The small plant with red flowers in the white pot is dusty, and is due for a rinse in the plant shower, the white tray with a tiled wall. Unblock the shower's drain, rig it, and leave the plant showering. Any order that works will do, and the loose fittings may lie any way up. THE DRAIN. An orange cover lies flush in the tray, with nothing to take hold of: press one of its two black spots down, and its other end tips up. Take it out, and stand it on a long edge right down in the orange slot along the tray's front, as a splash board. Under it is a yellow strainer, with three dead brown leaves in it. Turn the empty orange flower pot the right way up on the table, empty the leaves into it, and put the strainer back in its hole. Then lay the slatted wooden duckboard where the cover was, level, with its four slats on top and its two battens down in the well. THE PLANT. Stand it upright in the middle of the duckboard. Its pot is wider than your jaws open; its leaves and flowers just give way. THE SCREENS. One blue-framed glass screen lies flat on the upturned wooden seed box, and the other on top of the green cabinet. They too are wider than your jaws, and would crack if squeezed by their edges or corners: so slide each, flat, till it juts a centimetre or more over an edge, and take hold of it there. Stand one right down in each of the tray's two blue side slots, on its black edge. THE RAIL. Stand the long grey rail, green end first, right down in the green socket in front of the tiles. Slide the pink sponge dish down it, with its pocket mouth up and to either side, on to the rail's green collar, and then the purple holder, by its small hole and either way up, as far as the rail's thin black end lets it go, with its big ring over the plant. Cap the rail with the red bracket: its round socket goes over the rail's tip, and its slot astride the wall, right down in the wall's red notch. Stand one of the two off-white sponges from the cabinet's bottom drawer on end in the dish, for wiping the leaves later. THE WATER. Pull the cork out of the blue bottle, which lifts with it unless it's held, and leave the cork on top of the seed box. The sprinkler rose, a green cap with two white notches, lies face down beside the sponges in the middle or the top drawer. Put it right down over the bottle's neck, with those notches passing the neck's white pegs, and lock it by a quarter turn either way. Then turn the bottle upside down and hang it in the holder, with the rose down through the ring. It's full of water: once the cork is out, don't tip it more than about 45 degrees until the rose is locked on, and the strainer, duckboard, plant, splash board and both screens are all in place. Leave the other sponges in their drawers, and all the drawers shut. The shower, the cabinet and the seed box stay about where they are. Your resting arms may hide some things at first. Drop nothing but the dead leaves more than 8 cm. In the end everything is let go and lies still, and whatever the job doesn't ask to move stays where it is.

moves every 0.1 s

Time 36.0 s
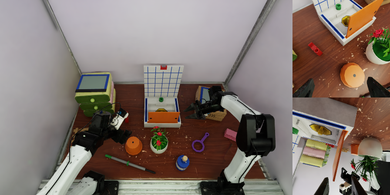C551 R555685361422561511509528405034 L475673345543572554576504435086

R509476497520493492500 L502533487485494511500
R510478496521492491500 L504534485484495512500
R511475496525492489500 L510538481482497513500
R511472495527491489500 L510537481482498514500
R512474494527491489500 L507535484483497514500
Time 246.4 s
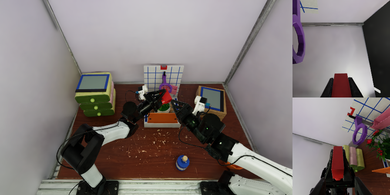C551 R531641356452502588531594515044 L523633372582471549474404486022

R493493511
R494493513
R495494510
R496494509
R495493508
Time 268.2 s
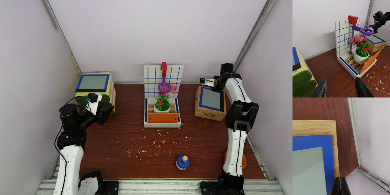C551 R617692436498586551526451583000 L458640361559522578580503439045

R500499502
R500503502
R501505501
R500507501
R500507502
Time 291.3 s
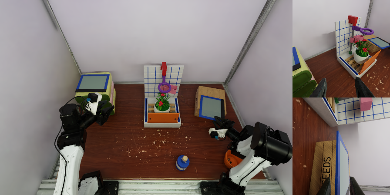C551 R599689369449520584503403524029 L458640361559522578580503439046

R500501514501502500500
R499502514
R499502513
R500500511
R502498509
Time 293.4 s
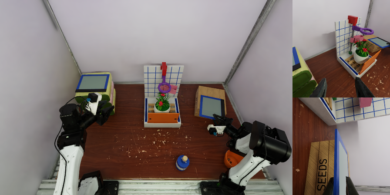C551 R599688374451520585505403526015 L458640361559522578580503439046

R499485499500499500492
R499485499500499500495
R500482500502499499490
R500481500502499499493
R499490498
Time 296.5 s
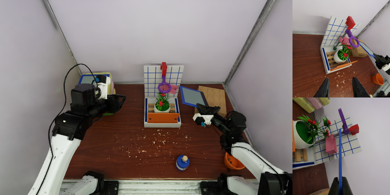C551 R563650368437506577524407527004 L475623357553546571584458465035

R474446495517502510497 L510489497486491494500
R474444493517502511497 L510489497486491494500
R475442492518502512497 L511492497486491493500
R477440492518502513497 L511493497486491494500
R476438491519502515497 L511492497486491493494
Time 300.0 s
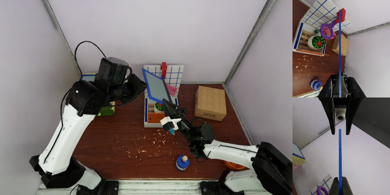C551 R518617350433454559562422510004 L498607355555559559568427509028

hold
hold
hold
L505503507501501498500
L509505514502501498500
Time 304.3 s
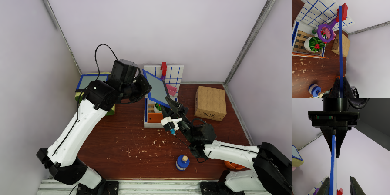C551 R519616349434452558563423508030 L504615362556560557568427508004

R498508503 L500494499
R498508503498500498500 L500494499
R508515494498500498500 L500494499
R517522485498500498500 L500494499
R517522485 L500494499
R523518482498500500500 L499494499
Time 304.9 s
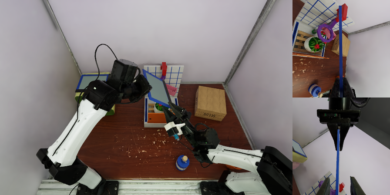C551 R523620345433454558562422509030 L504615362557559557568427508004

R527517481498500501500 L499495499
R525519483497500500500 L499496499
R522520491492500501500 L486504497502500505496
R518524500486499500500 L473511495504501510496
R518533506481499499500 L462518493506502515496
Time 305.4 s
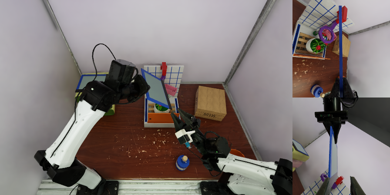C551 R532623339434454560565425514030 L501615362555559559570429506004

R516531510478499498500 L459528497504502519496
R512528513475498498500 L463534502503501521496
R509525514475498498500 L468539508501500522496
R509522515474498499507 L472546513498499524496
R510518515474498500507 L473547517497499525496
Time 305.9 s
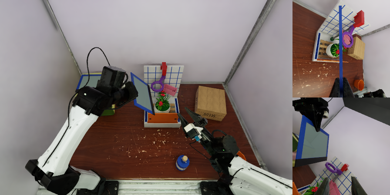C551 R540626343436465568568433530035 L488624363542567562583445503004

R510516514475498501500 L476544517497499523496
R512516513474498501500 L481548524495498524496
R513518512473498501500 L486552529494498526496
R512519510475499501500 L489549529494499524496
R513519508477499502505 L495546529494500524496
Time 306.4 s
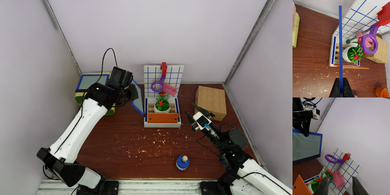C551 R548626348439479576573447544038 L484637372524576560594467505004

R513521507477498502505 L500541530495501523496
R516520507478499502500 L505539532496502523496
R516517505479498502500 L512537531497503521496
R515516503480498503500 L517535527498504518496
R515517503480497503500 L519533526499504516496
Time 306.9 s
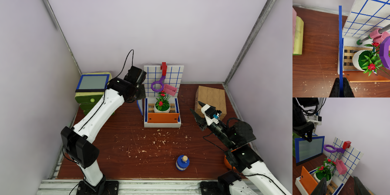C551 R556630352441491580576459551041 L489650383510582556599487502004

R509516500484497502500 L512524520500503513496
R510516500484497503500 L513525518500502511496
R513516500484497503500 L516528517500502510496
R517514501484497504500 L521531518500503510496
R524515503481497506500 L516540513499503510496
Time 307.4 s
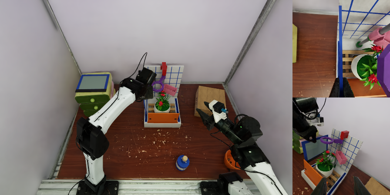C551 R565634354443503582579474555041 L499659390505582557600496496004

R524518503479495507500 L508544507497502509496
R516516501483495506500 L499536502497500508496
R510517501485494506500 L495528501497499507496
R507515500488495505500 L495521500498499507496
R510510502491497504500 L494520499498499507496
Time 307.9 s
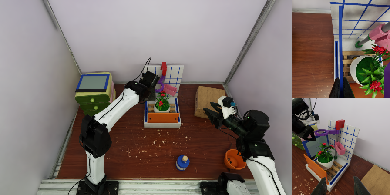C551 R575640358443513581581489558041 L502664392505582558600497495004

R511506503493499503500 L494521498497499507496
R507505502494498503500 L494521497496499507496
R506505502495498502500 L495517497496500506496
R506505502495499502500 L496513497497500505496
R506505502495499502500 L496511497497500504496
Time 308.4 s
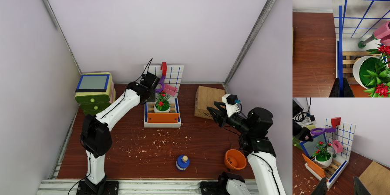C551 R579641359444515581582494558041 L501667392502582557600500496004

R506505502496499502500 L497511497497500503496
R506505502496500502500 L497510497497500503496
R503505501496499501500 L498510497497500502496
R501504500497499501500 L498509497497501502496
R500503500 L498510497497501502497
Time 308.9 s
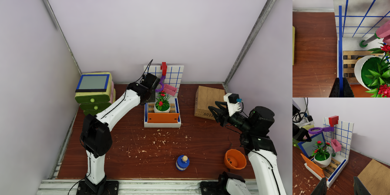C551 R581642360444516581582496557041 L500669392499583556600504496004

R500504499 L499507497
R500503499 L501493500
R500504499 L503483502503500496496
R500503500 L503483502503500496496
R500502500 L502484502503500496496
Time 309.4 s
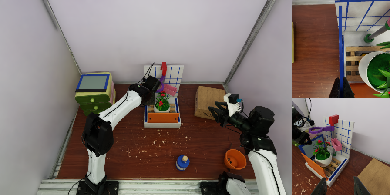C551 R581642360444517581582498557041 L500673391497585553600507495004

L502485503503500496496
L502487502503499497496
L502488501503500497496
L501490501502499498496
L499493500
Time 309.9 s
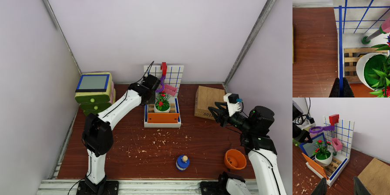C551 R581643360443517581582499558041 L500671391499584554600505495004

L500495500
L499497500
hold
hold
hold
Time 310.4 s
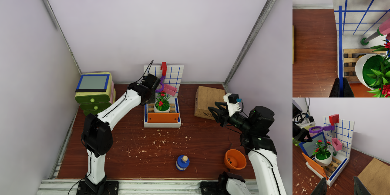C551 R581643360443517581582498558041 L501670391500584555600504495004

hold
L500503501501500500496
L501505502502500499496
L501508501
L500512500501500500496
L500512499
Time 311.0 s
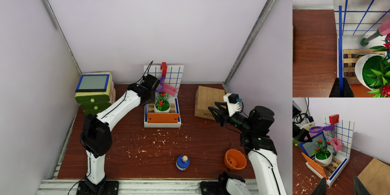C551 R581643360443517581582498558041 L501670391500583556600503496004

L500510500
L500508500
L500507500
L499507500
L499507500
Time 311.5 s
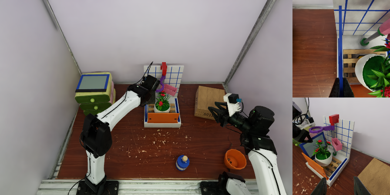C551 R581643360443517581582498558041 L501671391500583556600503496004

L499506500
L500503501
hold
hold
hold
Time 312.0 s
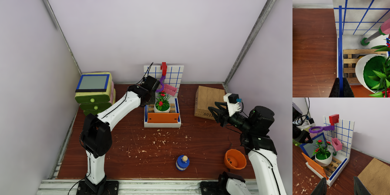C551 R581643360443517581582498558041 L501672392500583556600502496004

L499502500
L499502499
L499502499
L499501499
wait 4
L500502499
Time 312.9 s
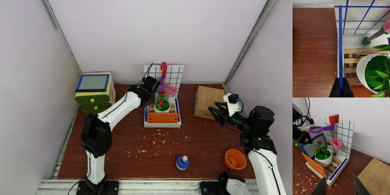C551 R581643360443517581582498558041 L500673391500583556600503496004

L501504499
L501505499
L501505500
L501506500
L501505500
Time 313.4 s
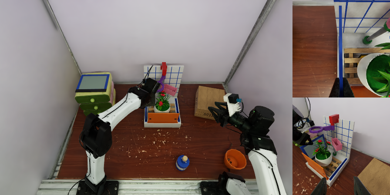C551 R581643360443517581582498558041 L500675391500583556600503496004

L501505498499500500496
L501504496
L500503496
L500505494497500500496
L500505493496500500496
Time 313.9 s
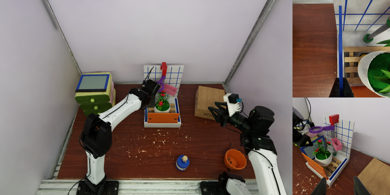C551 R581643360443517581582498558041 L500677390499583555600504495004

L500504493496500500496
L499506495495500500496
L499508497493500500496
L499508497493500500496
L499510499492500500496
L500514501491500500496
L500516502491500500496
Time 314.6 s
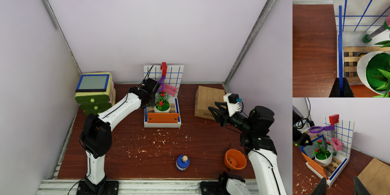C551 R581643360443517581582498558041 L501675390500584555600503495004

L500520504491500500496
L501522506492500501496
L501521507493500501496
L501518506494500500496
L500516504494500500496
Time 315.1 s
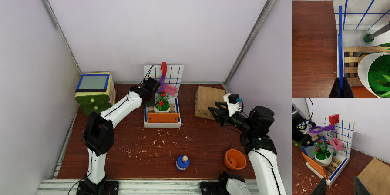C551 R581643360443517581582498558041 L501678392499585552600504495004

L500513503495501500496
L501513503495501500496
L501513503495500500496
L501513503495500500496
L501512502496500500496
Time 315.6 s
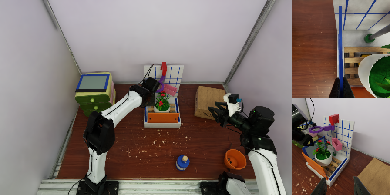C551 R581643360443517581582498558041 L500679393499586550600503496004

L501510500497501500496
L501509499
L501509499
L501509499
L501508499
